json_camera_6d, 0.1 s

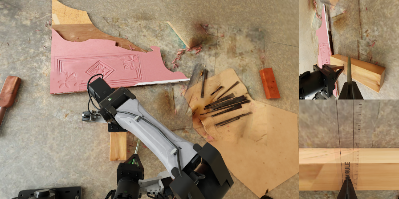R -115 78 635, -16 27 95, -3 -96 27, 0. L -43 181 513, 11 -43 90, -6 90 44, 7. Camera 712, 14 -28 -95
{"right": {"position": [-0.115, 0.078, 0.635], "rotation": [-0.987, -0.010, -0.163, -0.035, -0.961, 0.273], "gripper": 0.000}, "left": {"position": [-0.043, 0.181, 0.513], "rotation": [0.993, 0.099, -0.069, -0.059, 0.896, 0.440], "gripper": 0.007}}

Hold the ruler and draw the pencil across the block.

{"right": {"position": [-0.110, 0.072, 0.614], "rotation": [-0.990, 0.005, -0.141, -0.045, -0.959, 0.279], "gripper": 0.000}, "left": {"position": [-0.059, 0.179, 0.501], "rotation": [0.996, 0.094, -0.009, -0.079, 0.885, 0.459], "gripper": 0.000}}
